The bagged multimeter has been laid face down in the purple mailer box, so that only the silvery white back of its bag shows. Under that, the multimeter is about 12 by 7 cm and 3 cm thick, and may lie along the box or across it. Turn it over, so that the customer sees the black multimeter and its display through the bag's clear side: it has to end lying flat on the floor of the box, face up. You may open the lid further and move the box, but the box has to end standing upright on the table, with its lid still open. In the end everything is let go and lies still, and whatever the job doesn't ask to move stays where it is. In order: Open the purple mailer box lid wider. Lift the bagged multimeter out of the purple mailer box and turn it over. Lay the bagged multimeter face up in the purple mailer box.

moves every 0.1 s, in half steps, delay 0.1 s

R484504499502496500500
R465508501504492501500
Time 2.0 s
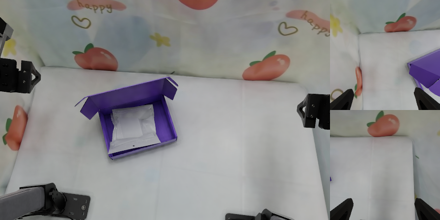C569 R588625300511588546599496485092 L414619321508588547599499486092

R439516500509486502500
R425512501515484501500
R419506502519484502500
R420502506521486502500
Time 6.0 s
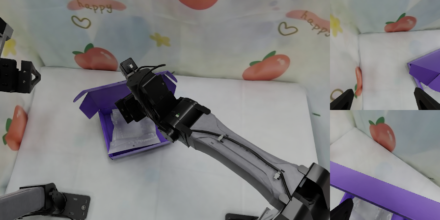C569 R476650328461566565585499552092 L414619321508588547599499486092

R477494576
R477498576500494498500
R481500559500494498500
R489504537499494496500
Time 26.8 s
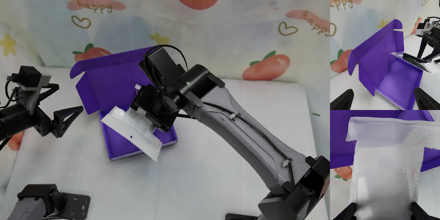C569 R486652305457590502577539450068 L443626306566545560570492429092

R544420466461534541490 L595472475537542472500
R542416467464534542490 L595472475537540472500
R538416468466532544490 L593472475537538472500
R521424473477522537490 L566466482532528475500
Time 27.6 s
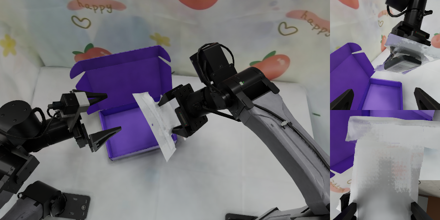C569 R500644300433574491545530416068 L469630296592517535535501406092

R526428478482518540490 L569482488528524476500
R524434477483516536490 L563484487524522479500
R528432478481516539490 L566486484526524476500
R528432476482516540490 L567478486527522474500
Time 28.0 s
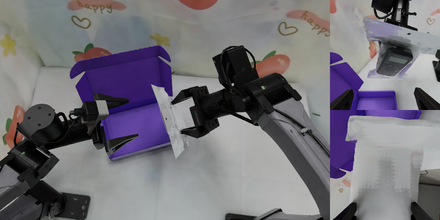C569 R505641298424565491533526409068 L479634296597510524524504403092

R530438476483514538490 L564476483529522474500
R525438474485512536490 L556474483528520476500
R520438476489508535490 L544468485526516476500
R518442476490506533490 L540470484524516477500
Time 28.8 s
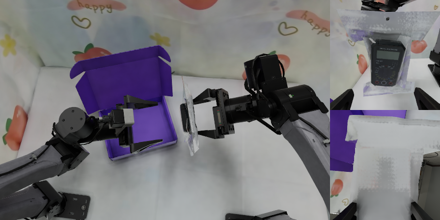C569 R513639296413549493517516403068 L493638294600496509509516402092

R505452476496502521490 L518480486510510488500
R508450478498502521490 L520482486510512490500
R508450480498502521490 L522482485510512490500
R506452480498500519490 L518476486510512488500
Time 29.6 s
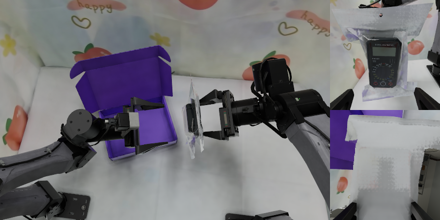C569 R515638296411544494513513402068 L496639293600493505506518402092

R498456480501498514490 L506472491507506493500
R498456480501498514490 L506472491507506493500
R498458480501498514490 L506472491507506493500
R498458480500498512490 L506472491507506493500
R498458480500498512490 L506472491507506493500
R498458480500498512490 L505476493505504493500
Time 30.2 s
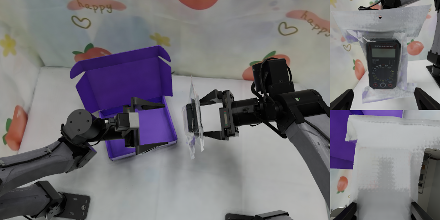C569 R515637296410544494513513402068 L497638293600492503505520402092

R498458480500498512490 L503484495503502495500
R498458480500498512490 L502492498
R500462482500498512490 L500496500
R500470488498500509490 L500496500
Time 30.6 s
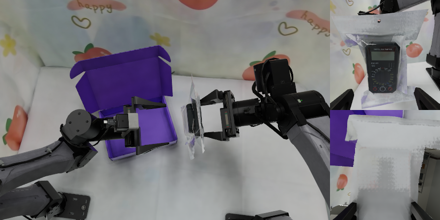C569 R515634294409541494514515402068 L497636292599490502504521402092

R501482494 L500496500
R499490496
R500492498
R500492498
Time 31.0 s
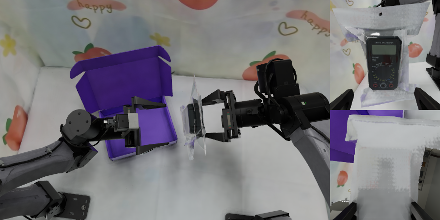C569 R515633294408540494513515402068 L497636292599490502504521402092

R500492498
R502492498
R502492498
R500492498
R500492498
R500492498
R500492498
R500492498 L506498501
R500492498 L515498501
R500492498 L531498504502500500500
R500494500 L542504508502500502500
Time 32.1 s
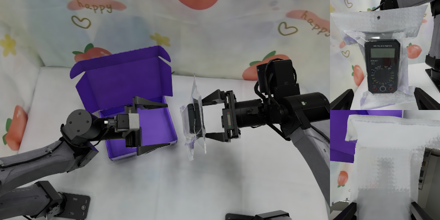C569 R515633294408539494513514402068 L499634291599488499502522402092

R500494500 L535514513
R500494500 L532518518501494504500
R500494500 L528518519501492504500
R500494500 L530518518503492504500
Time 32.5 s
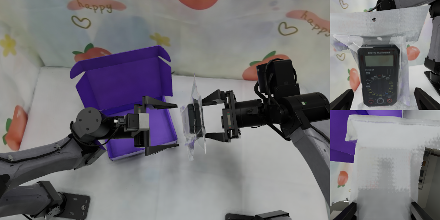C569 R515633293408539493513514402068 L505634291599489497500522402092

R500494500 L524518518503492504500
R500496500 L520520518503490504500
L520520516503490504500
L522518516503492504500
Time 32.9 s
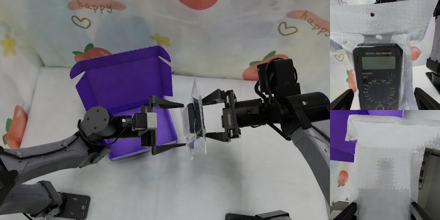C569 R515632294408539494513514402068 L508634291599489498500522402092

L520518516503492504500
L516518517503492504500
L513520516503492504500
L509520516501492504500
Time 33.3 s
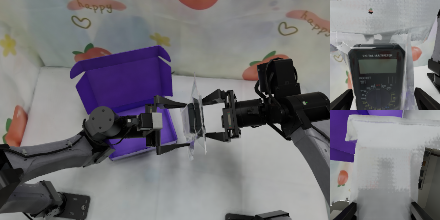C569 R515632294408539494513514402068 L510635291599489498500522402092

L507518515503492504500
L505516515503492504500
L505518513503494504500
L505518513503494504500
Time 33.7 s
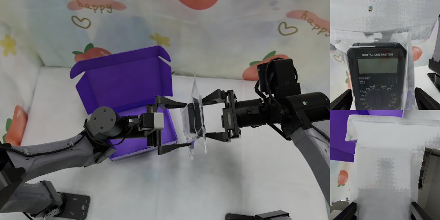C569 R515632293408539494513514402068 L511635292599489498500522402092

L503518514503494504500
L503518514503494504500
L503516514503494504500
L503518514503494504500
L503518514503494504500
L503516514503494504500
L503516514503494504500
L503518514503494504500
L505518513503494504500
L503518514503494504500
L503516514503494504500
L503516514503494504500
L503516514503494504500
L503516514503494504500
L503518514503494504500
L502516512500494502500
L502510510
L500506508
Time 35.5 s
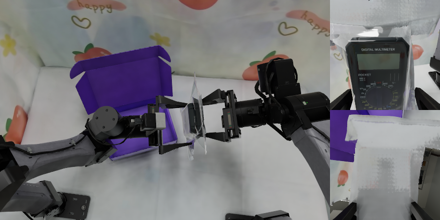C569 R515632293408539494513514402068 L511636292599490499501522402092

L499504506
L499504506
L499504504
L499504504502496500460
L499504504502496500460
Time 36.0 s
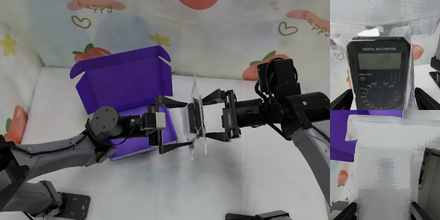C569 R515632293408539494513514402068 L512636292599490498500522402082

L498504511502494500460
L498504513502492500460
L499504515502492500460
R498502502498500500526 L499504515502492500490
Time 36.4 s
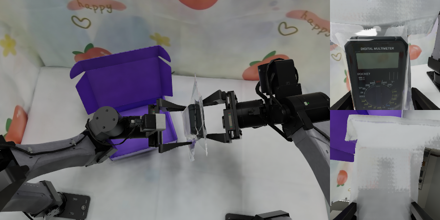C569 R515632293408539493513515402068 L512636291599490497499522402081

R499502504498500500526 L499504515502492500490
R499502504500500500522 L499504515502492500460
R499506506 L498502511502494500460
R499508506 L497500507502496500460
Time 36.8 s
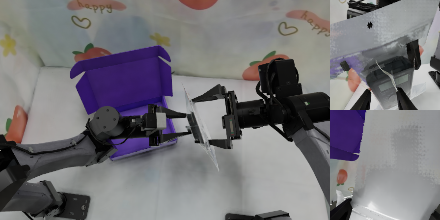C569 R515631292408538493514514402092 L512637293600490500502522402037

R499508506 L499500504502498500464
R499508506 L498500502502498500465
R499508506 L498500502502498500465
R514508507 L499500504
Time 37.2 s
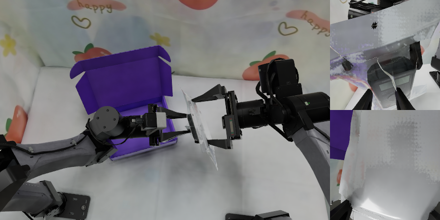C569 R515631292408538493514514402092 L512637293600490500502522402036

R526510509 L499500504
R553510510507500494500 L495502503
R569518508510498490500 L494500499502500502480
R569524500517494482500 L477502507496494511500
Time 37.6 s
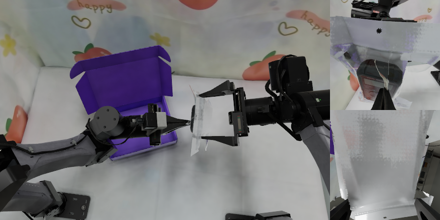C569 R522629296408539499510521403092 L512637293600491501503522403002

R564526493526490476500 L461504510494488520500
R559526488532486469500 L438502517490482531500
R559530490537486462500 L419504525489476537499
R560534494538486457500 L414526530483472546499
